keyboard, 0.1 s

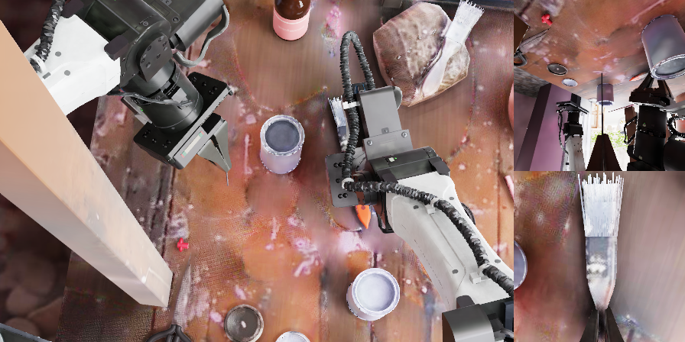R 134 966 282, -6 95 31, 99 1 16, 6. L -41 807 249, 46 81 -37, 62 1 79, 0. Camera 980, 0 96 28, 100 0 0

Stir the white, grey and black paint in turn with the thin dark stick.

R> s1 x6 L> x1
